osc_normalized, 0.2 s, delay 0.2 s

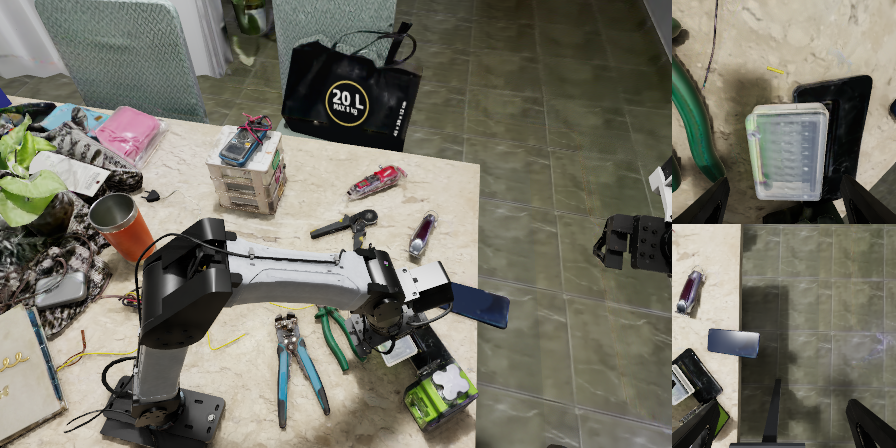R 279 -355 304, 45 2 -89, 1 -100 -1, 95. L 202 -48 58, 17 -13 -98, 55 -81 20, 83. Camera -104 -17 778, 59 13 -80, 21 -98 0

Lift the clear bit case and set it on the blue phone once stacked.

[0.000, 0.000, 0.000, 0.000, 0.000, 0.000, -1.00, 0.008, -0.008, -0.035, 0.001, -0.004, 0.000, -0.78]
